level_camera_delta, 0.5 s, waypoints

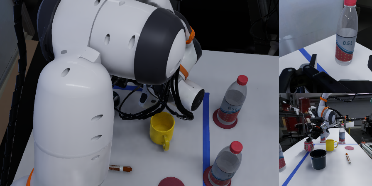R -76 776 707, -70 29 65, 69 4 72, 88. Camera 938, 0 80 60, 100 0 0

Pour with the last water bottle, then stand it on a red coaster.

R470542593507491501499
